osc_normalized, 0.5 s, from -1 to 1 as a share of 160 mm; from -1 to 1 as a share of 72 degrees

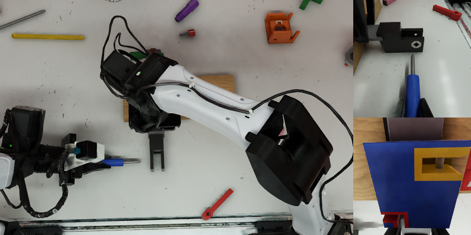R 244 8 50, 0 -2 -100, 2 -100 2, 36. L 165 119 26, 2 -87 -49, -100 -1 -1, 16. Camera 0 0 854, 31 -5 -95, -3 -100 4

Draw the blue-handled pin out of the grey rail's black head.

[-0.001, -0.007, -0.002, 0.004, 0.000, -0.007, 1.00, 0.000, 0.000, 0.000, 0.000, 0.000, 0.000, 1.00]
